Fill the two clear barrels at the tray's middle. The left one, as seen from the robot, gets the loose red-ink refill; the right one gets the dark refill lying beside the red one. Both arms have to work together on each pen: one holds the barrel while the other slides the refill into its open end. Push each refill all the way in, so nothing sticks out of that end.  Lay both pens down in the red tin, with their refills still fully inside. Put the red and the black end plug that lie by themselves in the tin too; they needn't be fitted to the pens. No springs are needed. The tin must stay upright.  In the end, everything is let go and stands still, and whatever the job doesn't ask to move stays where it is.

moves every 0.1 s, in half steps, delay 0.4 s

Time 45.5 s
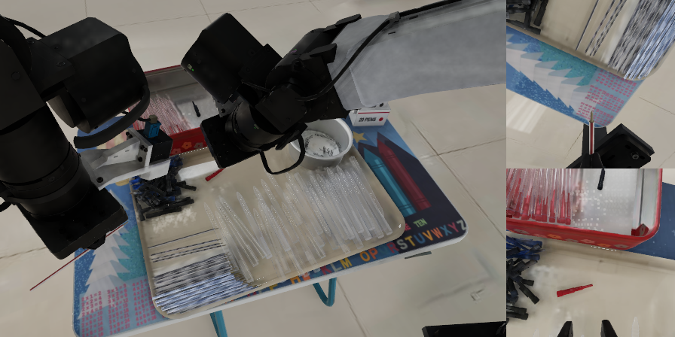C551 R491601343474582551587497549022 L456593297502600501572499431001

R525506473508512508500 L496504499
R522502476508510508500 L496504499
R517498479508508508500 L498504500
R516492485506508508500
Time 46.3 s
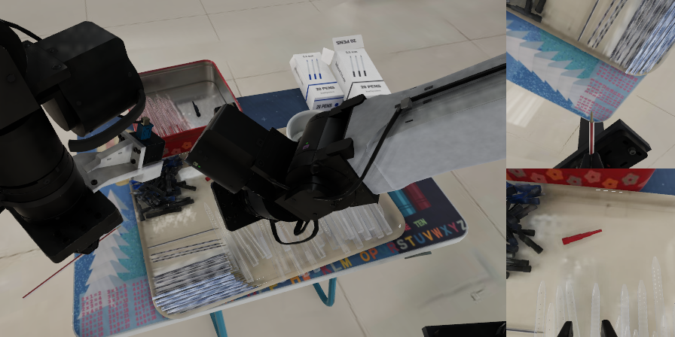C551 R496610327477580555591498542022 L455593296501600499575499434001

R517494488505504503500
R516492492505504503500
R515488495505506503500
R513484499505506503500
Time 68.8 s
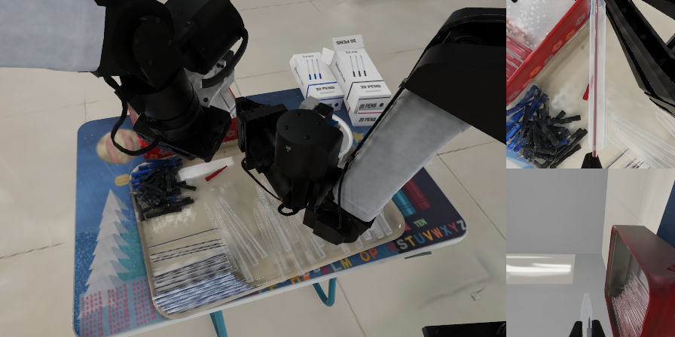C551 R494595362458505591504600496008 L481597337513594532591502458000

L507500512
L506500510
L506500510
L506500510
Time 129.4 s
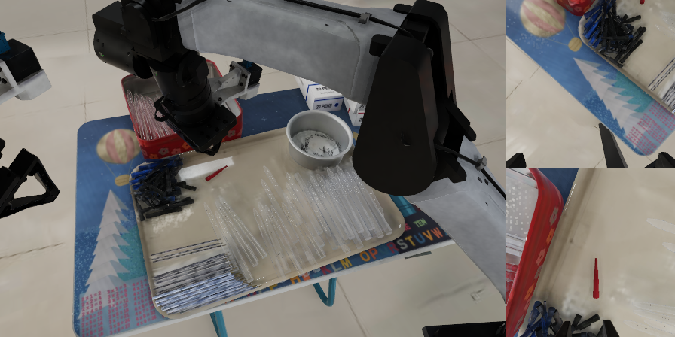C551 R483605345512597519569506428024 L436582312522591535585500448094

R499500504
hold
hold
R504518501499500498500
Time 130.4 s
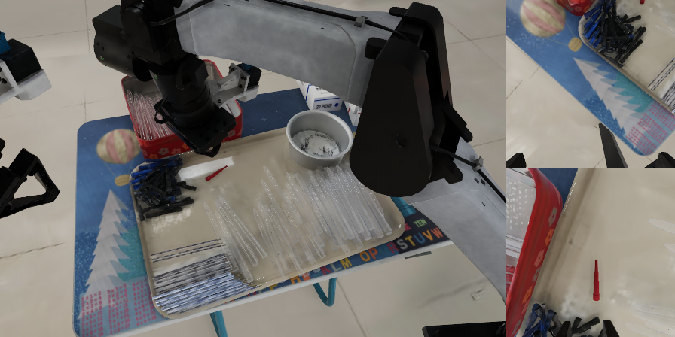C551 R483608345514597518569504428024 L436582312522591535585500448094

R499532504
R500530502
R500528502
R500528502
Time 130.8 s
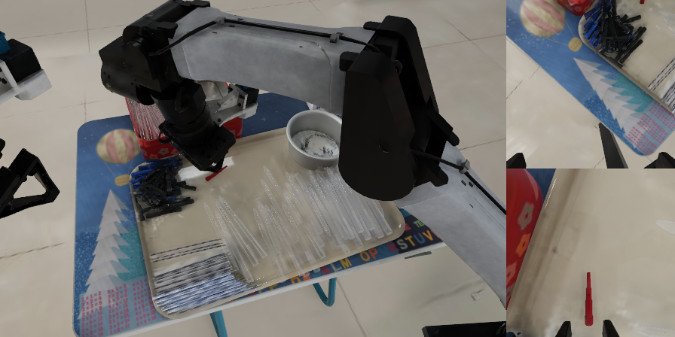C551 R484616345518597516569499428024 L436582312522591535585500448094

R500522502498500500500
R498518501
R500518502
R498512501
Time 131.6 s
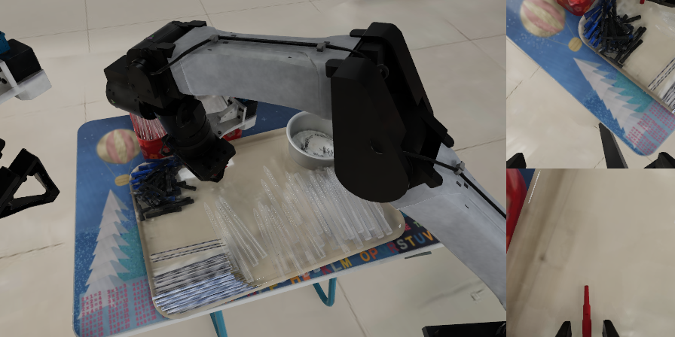C551 R484621345519597515569498428024 L436582312522591535585500448094

R498508501
R498508501
R498508501
R498508501
R498508501
R500508500
R500508500
R500508500
R500508500498498501476
R498508500498498501476
R506508493495500497491
R512506486493500494500
R511506488493500496500
R511506488493500494500
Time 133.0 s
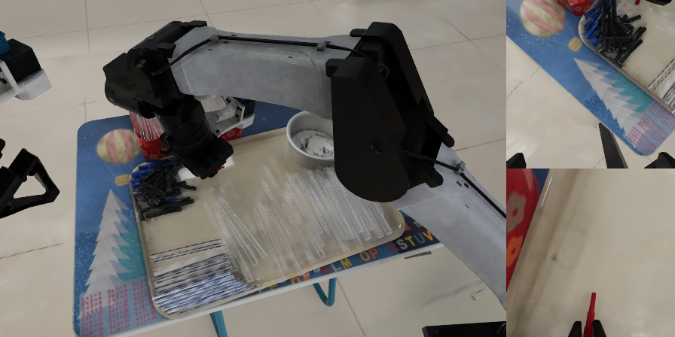C551 R482622346516597518569502428004 L436582312522591535585500448094

R511506488495500495496
R511506490495500495496
R511506490495500495496
R511506490495500495497
R511506490495500495497
R511506490495500495497
R511506490495500495497
R511506490495500495497
R511506490495500495497
R511506490495500495497
R511506490495500495497
R511506490495500495497
R511506490495500495497
R511500490495500495497
R511494490495500495497
R511472490495498495497
R511450490497494495497
R510422492501482494497
R505394497507470496497
R499372504515458497497
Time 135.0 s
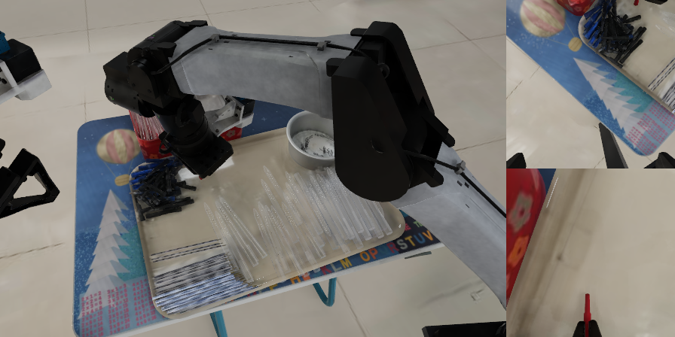C551 R482622346516597518570501428004 L436582312522591535585500448094

R498352510520450501497
R496344518524446502497
R496360518523458506497
R496364526526458504497
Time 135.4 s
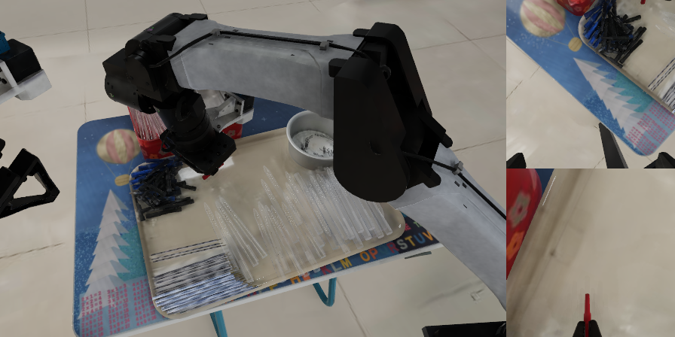C551 R484618345519597515576496435004 L436582312522591535585500448094

R495380540526456502497
R491386553528450503497
R488388567532446506497
R488394575534446506497
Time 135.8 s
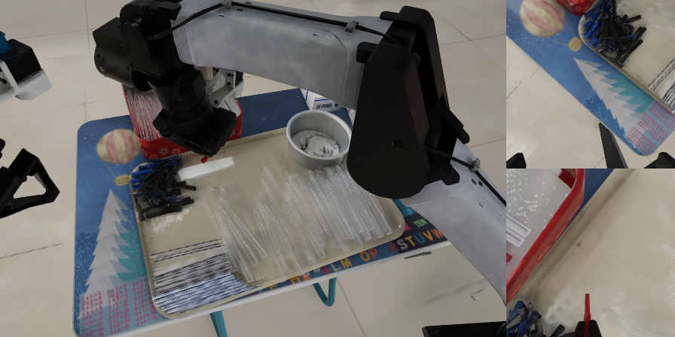C551 R483607346515596523588497453004 L436582312522591535585500448094

R485400587535446508497
R480408592537444509497
R475420595536444511497
R471426596536444511497
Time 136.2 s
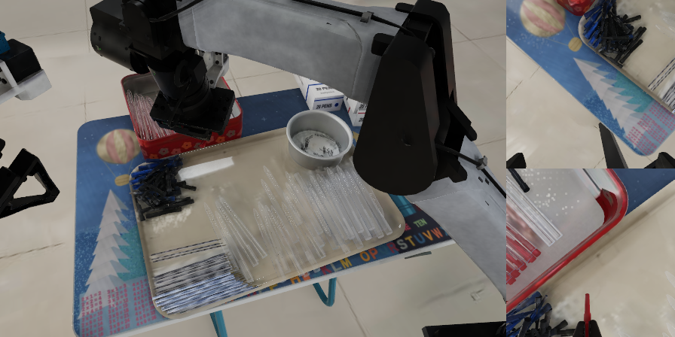C551 R482603352510595530597497477004 L436582312522591535585500448094

R466426599538444513497
R460424597538446515497
R458430591533452516497
R454432588531456518497
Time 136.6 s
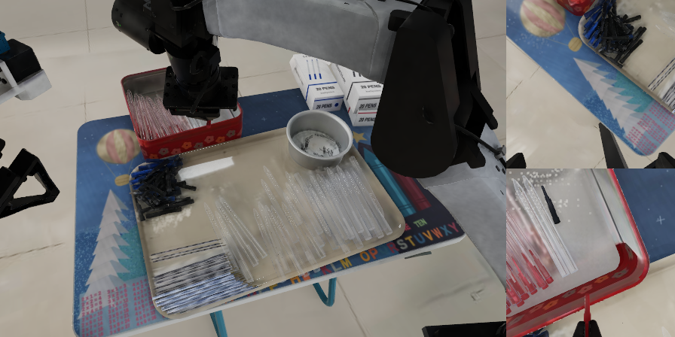C551 R482604364503593538600496503004 L436582312522591535585500448094

R457454576527466517497
R457476568523474514497
R462480548520482513497
R465488535516488512497
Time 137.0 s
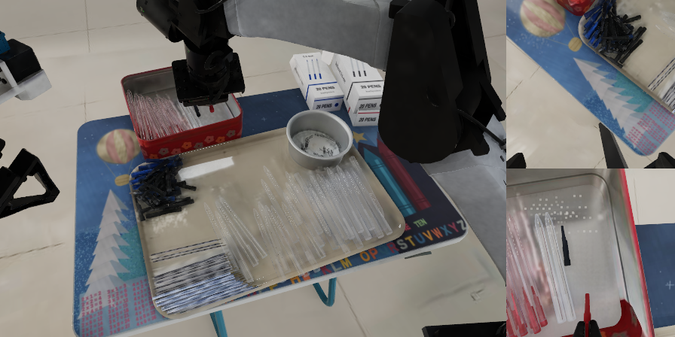C551 R481605375494590544597496523004 L436582312522591535585500448094

R466482529515494514497
R471482528515496514497
R476484525514498512497
R480486522512500511497
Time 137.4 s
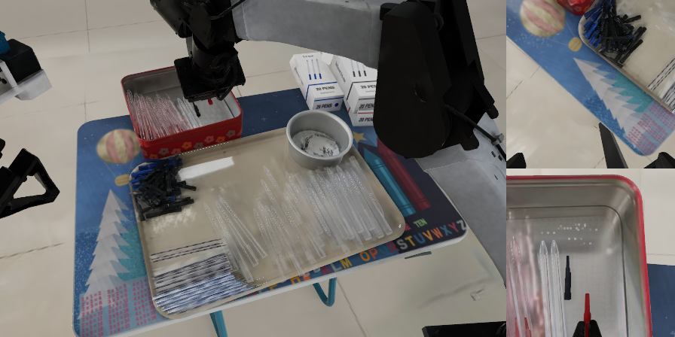C551 R479609382487588546594496535004 L436582312522591535585500448094

R481482520512500511497
R481476520512500511497
R481476520512500511497
R480474522511500513497
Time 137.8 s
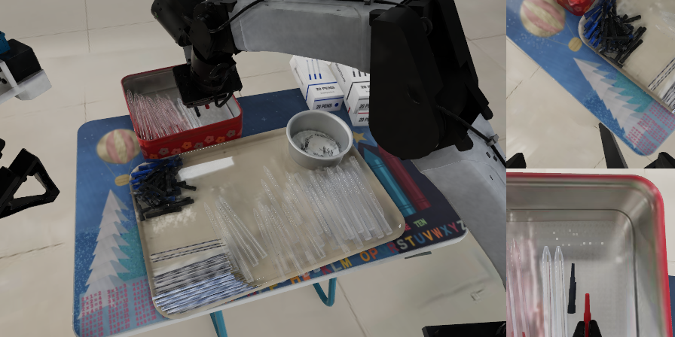C551 R478613383485587547593496537004 L436582312522591535585500448094

R481476520510502511497
R483476521510502511497
R481468518512502511497
R481460520511502513497
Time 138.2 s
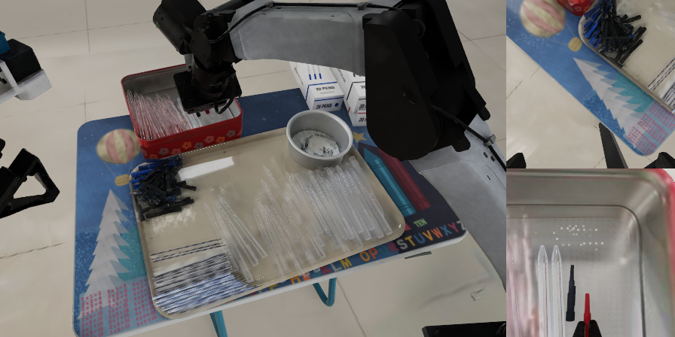C551 R477616384485587547593496537004 L436582312522591535585500448094

R481454520511502513497
R479450520511502513497
R481450518512502511497
R481450518512502511497
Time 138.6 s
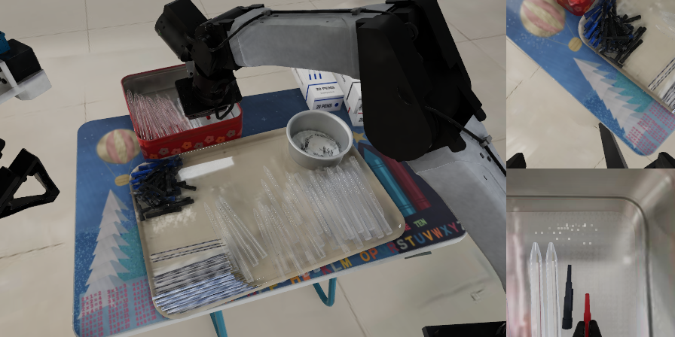C551 R478620384485587547593496537004 L436582312522591535585500448094

R481450518512502511497
R484454517510500511497
R487458513508500508497
R492468506507500506497
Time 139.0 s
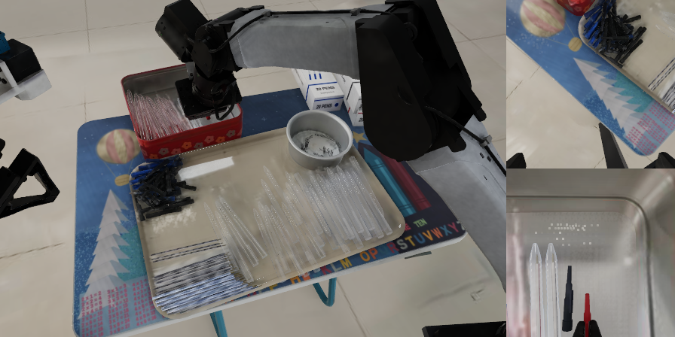C551 R477620384484587547593496537004 L436582312522591535585500448094

R497474503
R500478502
R502482500
R502488499
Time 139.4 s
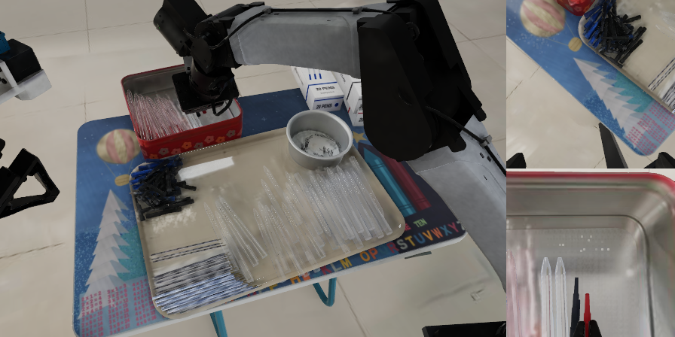C551 R475617386482585550593498537004 L436582312522591535585500448094

R502498499
R505508497
R505514495
R505512497
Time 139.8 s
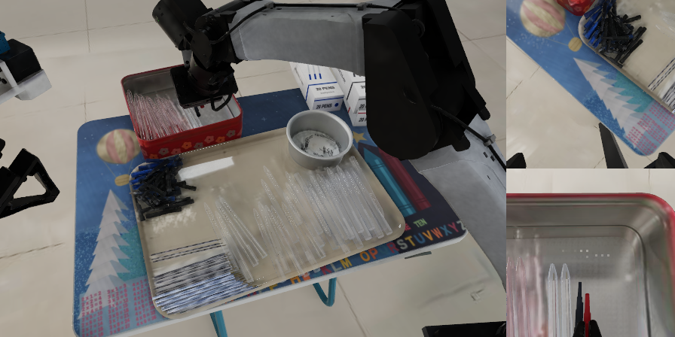C551 R475614386480583551593500537004 L436582312522591535585500448094

R502508499
R502504500
R500504500
R500504500
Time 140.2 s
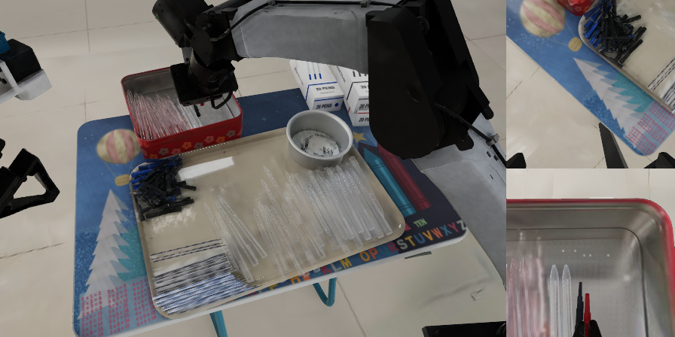C551 R475613386480583552593500537004 L436582312522591535585500448094

R500504500
R500504500
R500510500
R500518498
R500524500
R500530500
R500526500498500500514
R500524500498500500511
R500522498499500498508
R500524498
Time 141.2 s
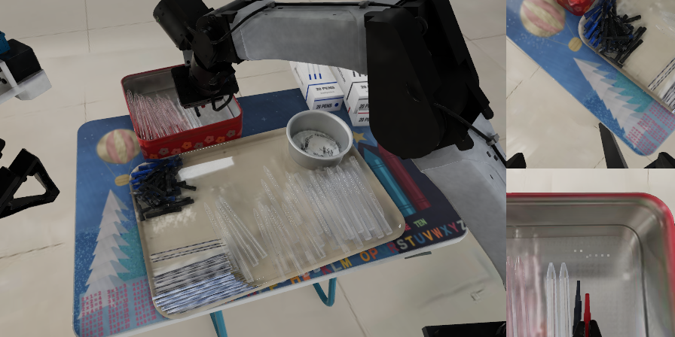C551 R475614386480583552593499537004 L436582312522591535585500448094

R500524498
R502524499
R502522499
R502524499
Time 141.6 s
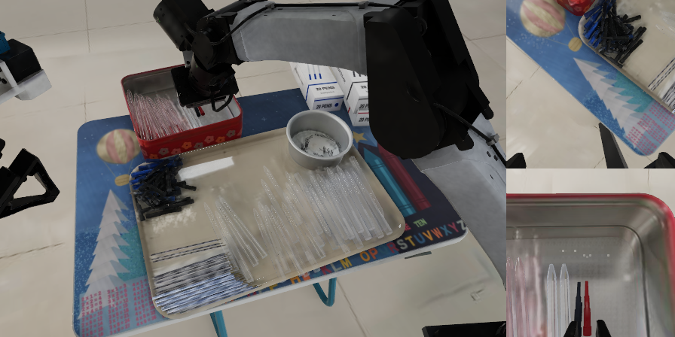C551 R475614386480583552593499537015 L436582312522591535585500448094

R502514499
R500504498
R503476497
R503448497
R509416490500498500500
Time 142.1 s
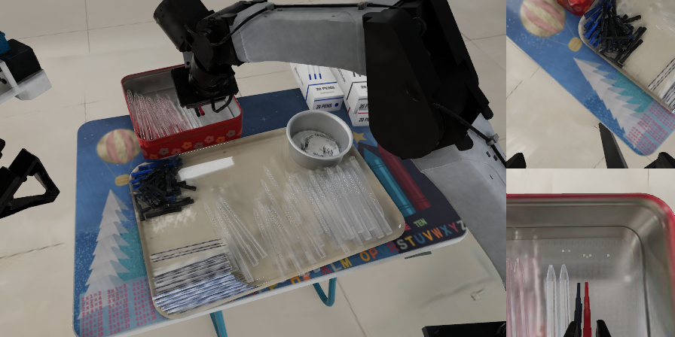C551 R475615386480583552593499537015 L436582312522591535585500448094

R517392481500496502500
R541386467500484500511
R555372460500472502511
R556384462501466504518
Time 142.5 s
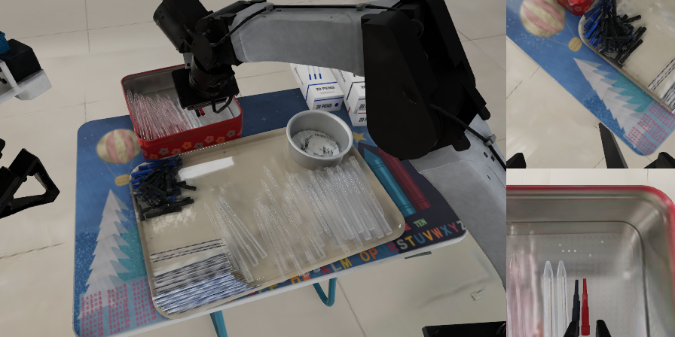C551 R475615386481584551593499537015 L436582312522591535585500448094

R542404477502468509513
R529434482500470508507
R517454481501474506500
R509458480500476508500
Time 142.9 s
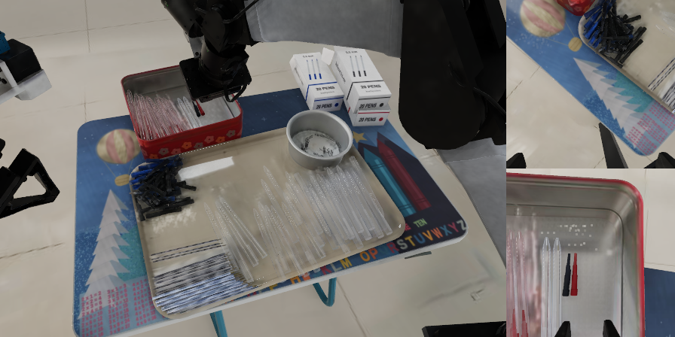C551 R482605381481586548590496543028 L436582312522591535585500448094

R504450482502480509500
R503440488504482511505
R502436492505484512505
R505440489504486511500
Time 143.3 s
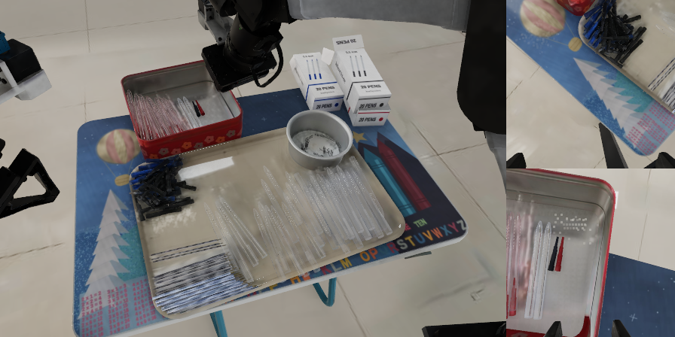C551 R490601379477587544585496553037 L436582312522591535585500448094

R507444489504486511500
R505448489504488511500
R500450492504490511500
R495452495504492511500
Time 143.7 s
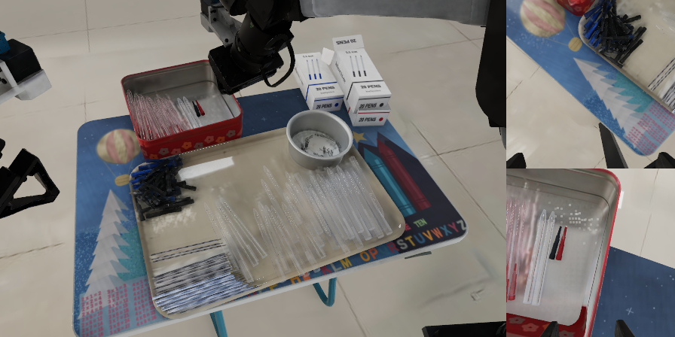C551 R492599378474587542582496557042 L436582312522591535585500448094

R491452496504492511500
R493452496504494509500
R493452496504494509500
R495456497504496509500
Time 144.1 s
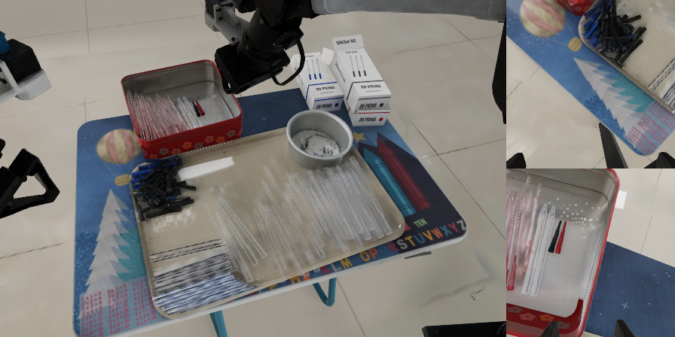C551 R493598377473587541580497560042 L436582312522591535585500448094

R497468497502498507500
R498484500
hold
R500508500
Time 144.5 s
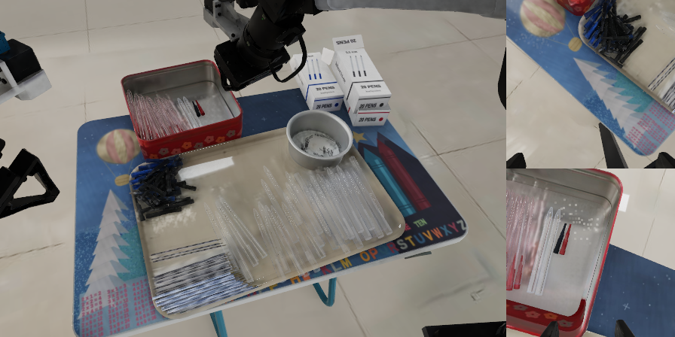C551 R492595377470586541579498561042 L436582312522591535585500448094

R500506500
R500506500
R500506500
R500506502
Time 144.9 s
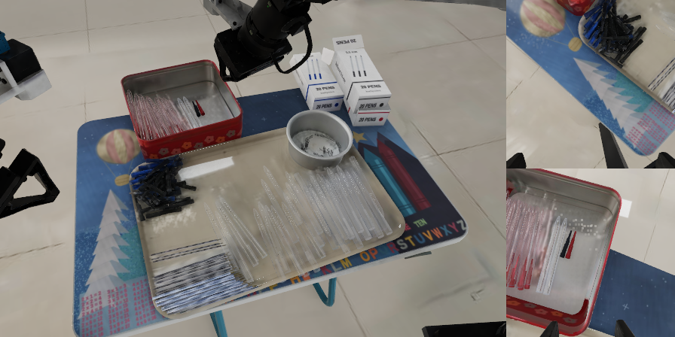C551 R492592376468585542579499562042 L436582312522591535585500448094

R500508502
R500508502
R500510500
R502510500
R500510500
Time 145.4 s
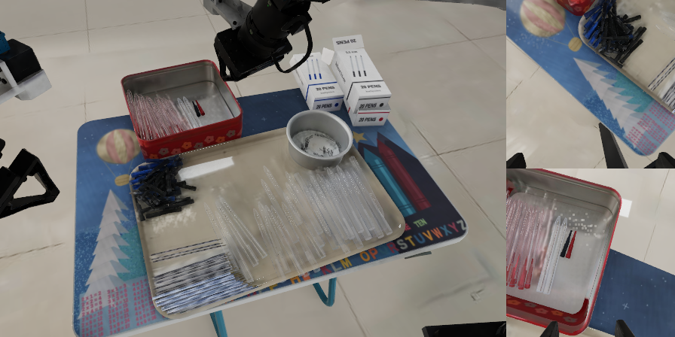C551 R492591376467585542579499562042 L436582312522591535585500448094

R500510500
R500510500
R500508500
R502504500
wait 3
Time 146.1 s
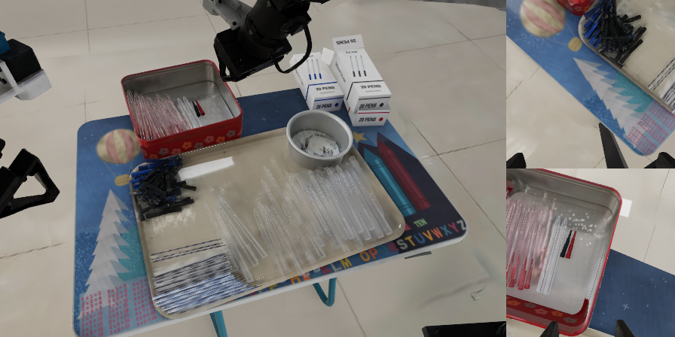C551 R492592376468585542579499562042 L436582312522591535585500448094

hold
hold
hold
hold
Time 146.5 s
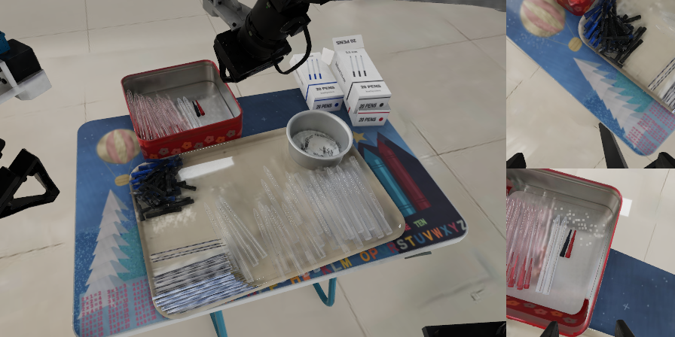C551 R492592376468585541579499562042 L436582312522591535585500448094

done
